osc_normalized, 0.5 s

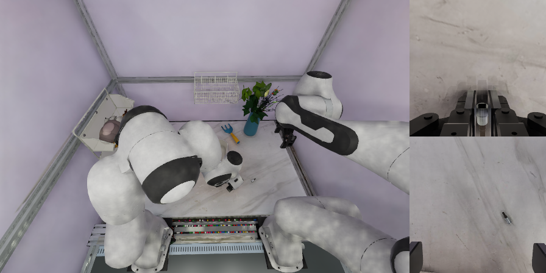R 335 -308 319, 1 0 -100, -100 1 -1, 85. L 243 -47 24, 9 8 -99, -60 80 1, 10. Camera -117 53 893, 63 -1 -77, -1 -100 0

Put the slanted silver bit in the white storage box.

[0.000, 0.000, 0.000, 0.000, 0.000, 0.000, -1.00, 0.148, 0.019, 0.524, -0.019, 0.026, 0.070, 1.00]
